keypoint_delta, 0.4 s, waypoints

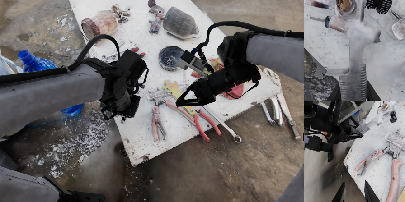R 60 448 233, -84 51 -20, 28 71 64, 27. L -118 524 247, -6 98 20, 95 12 -29, 35. Camera 562, -4 88 46, 100 5 0

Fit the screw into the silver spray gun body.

R500500499499497498502504503 L498508498464495513530503492
